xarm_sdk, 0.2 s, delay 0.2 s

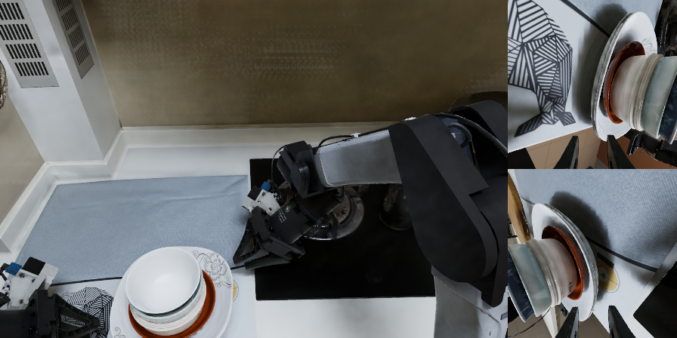R 281 6 58, -21 71 -67, 16 -65 -74, 28. L 169 241 58, 34 -63 -69, 25 -65 72, 28. Camera -64 -11 569, 75 0 -66, -2 -100 -2
right.set_servo_cartesian([281.2, 5.6, 58.3, -132.0, 1.2, 15.3])
right.set_gripper_position(260)
left.set_servo_cartesian([168.8, 240.6, 58.0, 134.0, -3.6, 25.0])
left.set_gripper_position(256)

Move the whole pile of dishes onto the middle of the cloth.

right.set_servo_cartesian([281.2, 5.6, 58.3, -131.9, 1.3, 15.3])
left.set_servo_cartesian([171.7, 239.0, 60.3, 131.7, -4.4, 25.1])
left.set_gripper_position(260)
